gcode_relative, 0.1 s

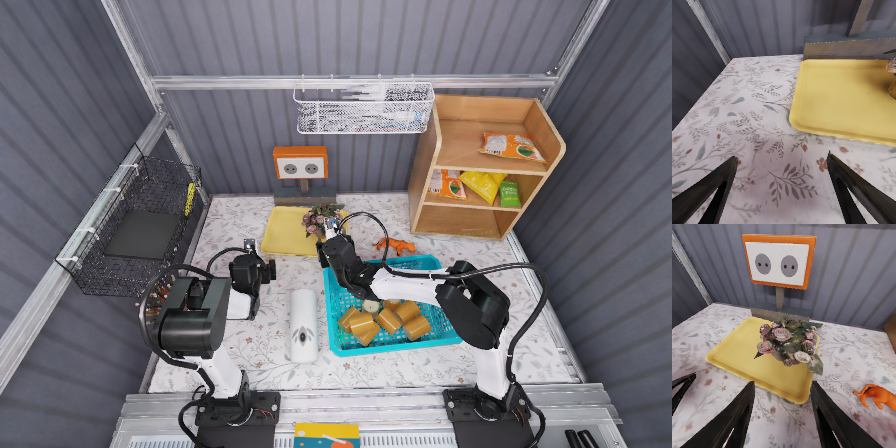R 414 78 150, 90 25 -36, 27 -96 1, 57. L 402 321 53, 87 13 -48, 10 -99 -9, 90. Camera -123 60 873, 63 0 -77, -2 -100 -1

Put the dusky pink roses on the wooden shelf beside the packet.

T1 G91 G1 X3.3 Y3.0 Z-2.4 A-0.1 B0.0 C0.3 S56.0
